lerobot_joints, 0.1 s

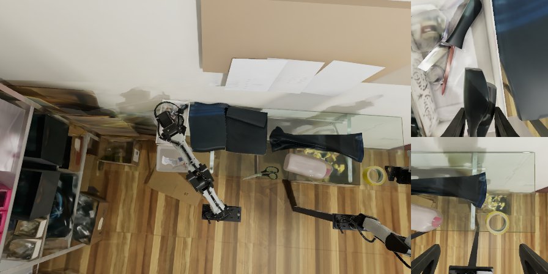R joints -13 76 98 -85 -7 -12, 268 -392 317, 47 2 -88, 2 -100 -1, 94. L joints 36 131 119 -66 12 47, 422 615 107, 29 -3 -96, -21 -98 -3, 34. Camera 124 442 1499, 19 2 -98, 7 -100 0
{"right_j1.pos": -13.2, "right_j2.pos": 76.1, "right_j3.pos": 97.7, "right_j4.pos": -84.7, "right_j5.pos": -7.1, "right_j6.pos": -12.4, "right_grip.pos": 100, "left_j1.pos": 36.0, "left_j2.pos": 130.6, "left_j3.pos": 119.3, "left_j4.pos": -65.8, "left_j5.pos": 11.7, "left_j6.pos": 47.2, "left_grip.pos": 36}

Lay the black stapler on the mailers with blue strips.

{"right_j1.pos": -13.2, "right_j2.pos": 76.1, "right_j3.pos": 97.7, "right_j4.pos": -84.7, "right_j5.pos": -7.1, "right_j6.pos": -12.4, "right_grip.pos": 100, "left_j1.pos": 31.9, "left_j2.pos": 123.1, "left_j3.pos": 107.7, "left_j4.pos": -60.2, "left_j5.pos": 11.5, "left_j6.pos": 37.1, "left_grip.pos": 0}
